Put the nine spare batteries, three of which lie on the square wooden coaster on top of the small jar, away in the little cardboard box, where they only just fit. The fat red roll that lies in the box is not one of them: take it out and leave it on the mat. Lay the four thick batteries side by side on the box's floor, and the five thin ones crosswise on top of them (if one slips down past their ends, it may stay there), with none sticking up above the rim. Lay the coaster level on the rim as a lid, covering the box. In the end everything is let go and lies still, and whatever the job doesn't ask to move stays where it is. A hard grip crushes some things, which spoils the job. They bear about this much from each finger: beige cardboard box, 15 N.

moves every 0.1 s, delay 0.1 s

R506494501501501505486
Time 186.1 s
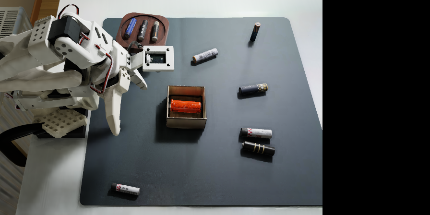C559 R497603321555584502495501600114

R514486500502503508486
R523489501503504515460
R529496501503506522467
R529502501502506524460
R529504501501507523465
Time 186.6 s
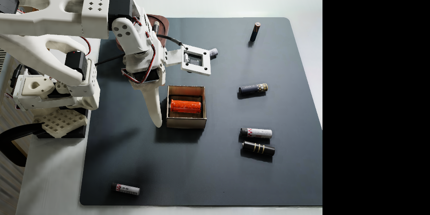C559 R507601322520598502501498600064

R522507500501506517463
R517509499500504509477
R509509499500503503489
R505508499
R503504499
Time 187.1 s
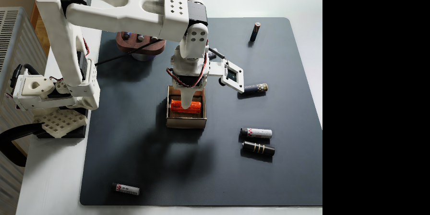C559 R514606323501600502507498600027

hold
R501500498
R501500498
R502499499
R501499499
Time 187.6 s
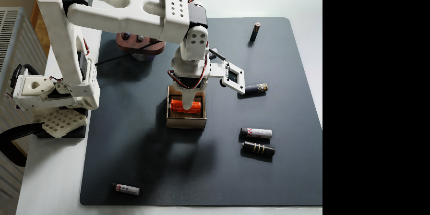C559 R513607323501600502507498600026

R501500499
hold
hold
hold
R499508499
R499516499500500501500
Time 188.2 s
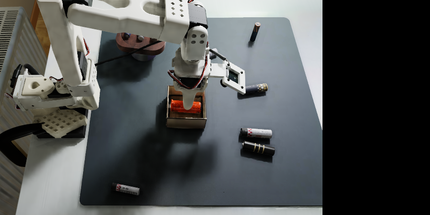C559 R514607323503600502507498600026

R498515500
R499512500
R500507499
R499504500
R499502500500499501485
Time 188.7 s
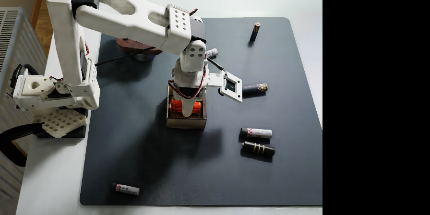C559 R514613323502600502507498600026

R499502500500499501485
R500501500500500501490
R500501500500500500493
R499501500500499501493
R500501500500499501493
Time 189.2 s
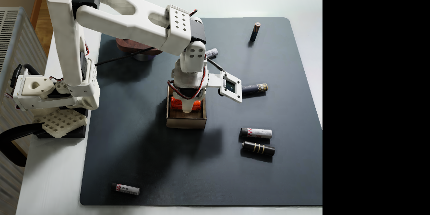C559 R514613323501600502507498600019

R502494500
R502487500
R503483500
R503483500
R502481498500500497490
R502478496
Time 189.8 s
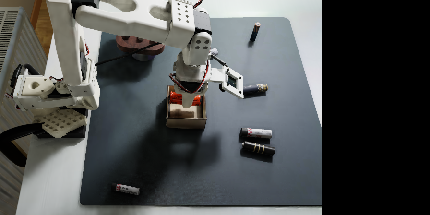C559 R513607323497600502507498600018

R504482478500498497504
R506488462500495497500
R507500456500496497490
R509511455499495496490
R505517471499497497504
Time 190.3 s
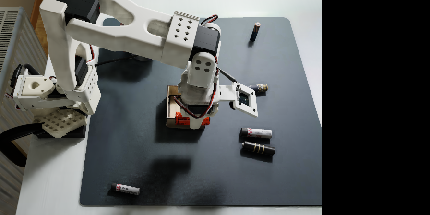C559 R516605305501600503499497600018

R502519488500499499500
R500515496500499500490
R499509498
R500503499500500500504
hold
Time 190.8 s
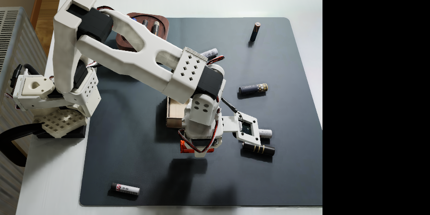C559 R517611302503600502499498600018

R500499498500500499490
R500499498
R501498498500500499504
hold
R500499500500500500490
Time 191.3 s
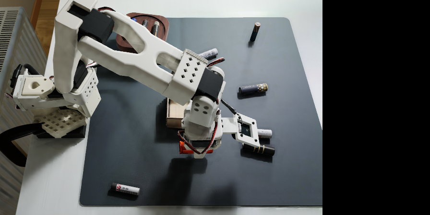C559 R517611302502600502499498600018

R500505501
R500510501500499499504
R500508501
R499504501500500501490
R500502501500500501514
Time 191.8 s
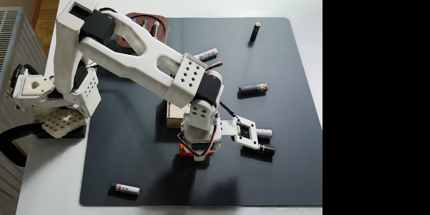C559 R517614302504600502498498600018

R500501501500500501509
R500501500500500500506
hold
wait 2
R500488501
R501476501
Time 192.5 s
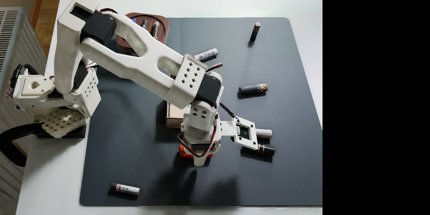C559 R516614302501600503498497600027

R511470511499498496500
R521469520497496492500
R532481533498493488500
R539492540499493486500
R541497543500492485500
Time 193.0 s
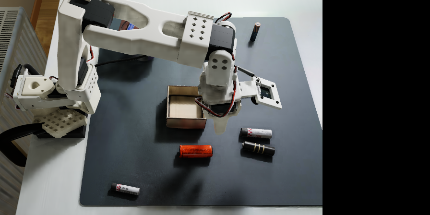C559 R528602314516599501490501599027

R540499542501492485500
R534503537502493487500
R529509532502494489500
R517514520502497495500
R507515510
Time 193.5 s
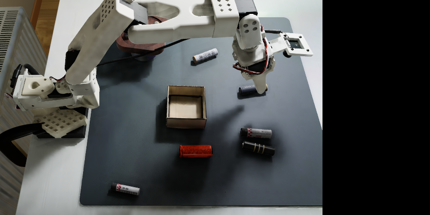C559 R544606331534594506479501598027

R503512504500499498500
R500509503
R498504502
R499500502
R500500503
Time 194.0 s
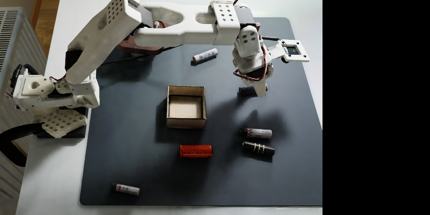C559 R545611331535593506479501598027

R500500503
R501498502
R500498502
R500500501
R500500501
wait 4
R500506500
R500513501
R499513501
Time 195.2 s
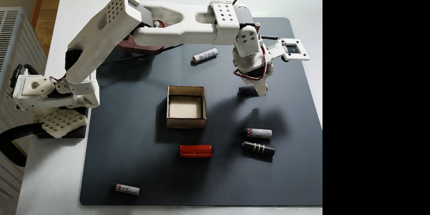C559 R546612332538592507479501598027

R499512501
R499508501
R499505501
R499503500500501501481
R499503500500501501481
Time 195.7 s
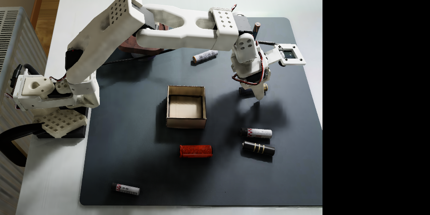C559 R545615333536593507478501598020

R499501500500500501488
R499502500500500501495
R499502500500500501495
R499502500500500501495
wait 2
R498487499499497500490
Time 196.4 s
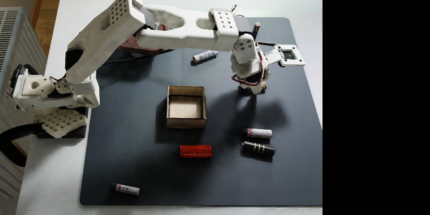C559 R545615333536593507478501598013

R497473498497493500490
R491472495491478502490
R487472492487463502490
R482480491485456504490
R480487492485452504490
